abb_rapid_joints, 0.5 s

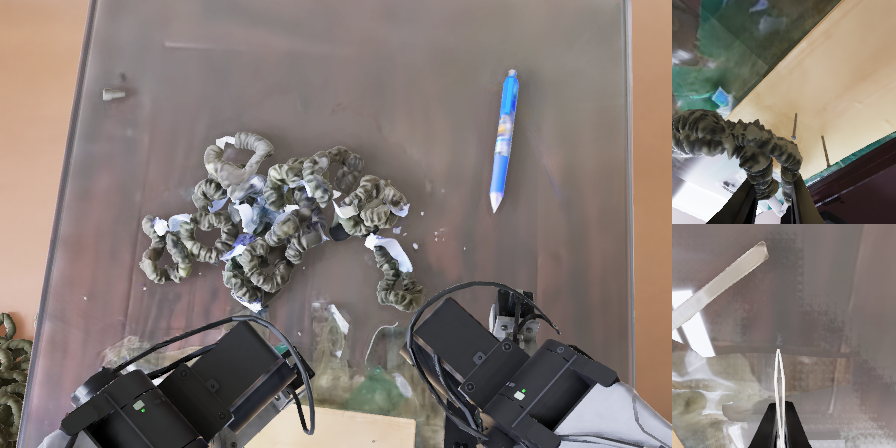R joints 47 98 57 -49 1 52, 187 -103 15, -1 0 -100, -8 -100 0, 7. L joints -45 84 50 -56 0 6, 165 152 44, 0 1 -100, -78 -63 -1, 25. Camera 142 10 840, 28 4 -96, 2 -100 -4
T_ROB_R: MoveAbsJ [46.9,97.8,57.3,-49.2,0.8,51.8], vmax, fine, tool0;
T_ROB_R: g_MoveTo 6.7;
T_ROB_L: MoveAbsJ [-45.1,84.1,50.3,-56.1,0.1,5.9], vmax, fine, tool0;
T_ROB_L: g_MoveTo 24.9;

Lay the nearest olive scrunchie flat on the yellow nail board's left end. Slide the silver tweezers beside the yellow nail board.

T_ROB_R: MoveAbsJ [46.9,97.8,57.3,-49.0,0.8,52.0], vmax, fine, tool0;
T_ROB_R: g_MoveTo 1.9;
T_ROB_L: MoveAbsJ [-45.7,84.1,49.4,-55.4,0.5,6.1], vmax, fine, tool0;
T_ROB_L: g_MoveTo 19.8;
